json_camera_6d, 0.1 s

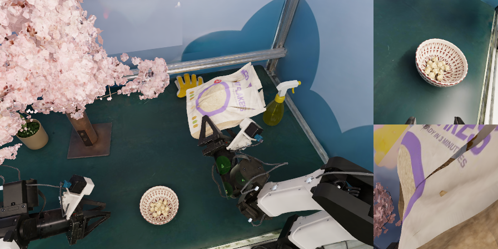R 73 -6 724, -26 -87 42, 64 17 75, 67. L -212 219 672, 78 -2 63, 58 41 -70, 34. Camera 807, 1 -60 -80
{"right": {"position": [0.073, -0.006, 0.724], "rotation": [0.725, -0.459, -0.513, 0.639, 0.170, 0.751], "gripper": 0.067}, "left": {"position": [-0.212, 0.219, 0.672], "rotation": [0.245, -0.912, -0.329, 0.580, 0.410, -0.704], "gripper": 0.034}}

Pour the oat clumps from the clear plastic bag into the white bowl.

{"right": {"position": [0.080, 0.005, 0.722], "rotation": [0.635, -0.509, -0.581, 0.732, 0.157, 0.663], "gripper": 0.025}, "left": {"position": [-0.213, 0.219, 0.672], "rotation": [0.246, -0.911, -0.331, 0.579, 0.412, -0.703], "gripper": 0.034}}
